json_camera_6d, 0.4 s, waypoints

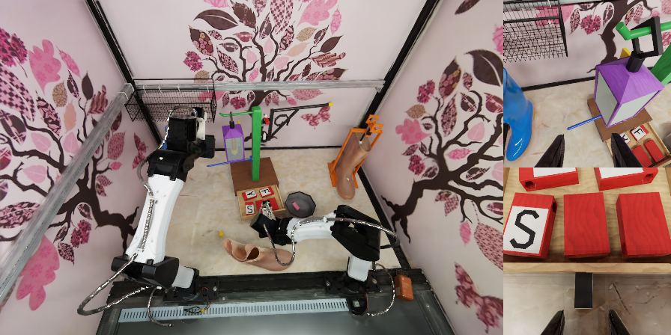R 67 256 927, -13 3 99, 98 -15 13, 35. L -155 -94 699, 13 -34 93, 99 12 -9, 43. Camera 911, 0 -64 -77
{"right": {"position": [0.067, 0.256, 0.927], "rotation": [-0.155, -0.988, 0.007, 0.980, -0.153, 0.130], "gripper": 0.035}, "left": {"position": [-0.155, -0.094, 0.699], "rotation": [0.081, -0.932, -0.354, 0.988, 0.121, -0.093], "gripper": 0.043}}

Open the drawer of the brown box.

{"right": {"position": [0.063, 0.246, 0.932], "rotation": [-0.163, -0.987, -0.003, 0.978, -0.162, 0.132], "gripper": 0.036}, "left": {"position": [-0.155, -0.094, 0.700], "rotation": [0.081, -0.932, -0.354, 0.988, 0.121, -0.093], "gripper": 0.044}}
